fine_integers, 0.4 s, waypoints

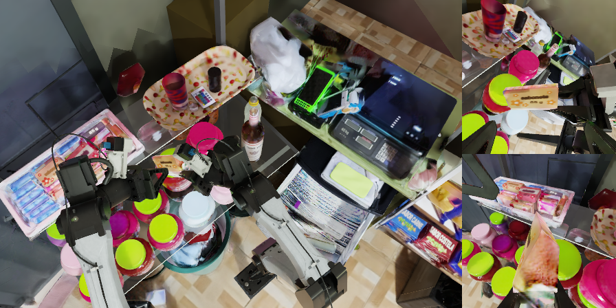R 304 -131 393, 79 43 -44, 49 -87 2, 26. L 321 -56 459, 16 -85 -50, -76 -43 49, 92. Camera -69 16 1231, 35 -29 -89, -64 -77 0
30427,-13119,39313,-23811,-6436,-15027,2638,32143,-5623,45945,20104,-8302,6891,9181

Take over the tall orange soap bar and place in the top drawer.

26271,-16258,42111,-23307,-6728,-15641,0,30944,-2188,45454,21377,-9284,9709,9220
